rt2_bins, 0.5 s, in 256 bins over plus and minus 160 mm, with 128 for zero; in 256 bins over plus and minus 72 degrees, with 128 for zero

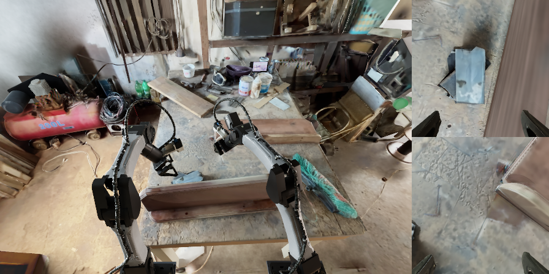R 522 -32 123, 38 32 -87, 63 -78 -1, 92. L 362 198 182, -1 -55 -84, -90 -35 24, 90. Camera -83 42 872, 67 1 -75, 0 -100 -2

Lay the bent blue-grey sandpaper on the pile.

1 128 128 128 128 128 128 1 128 128 128 128 128 128 4
